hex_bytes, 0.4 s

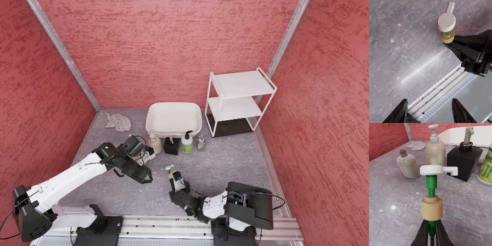R -65 814 298, -51 36 78, 86 11 51, 10. L -178 722 278, 38 92 -3, 79 -34 -51, 57. Camera 898, 0 77 64, 100 0 0

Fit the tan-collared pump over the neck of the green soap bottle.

7A35967659838C167EF326D182B7686EE6D980C62A
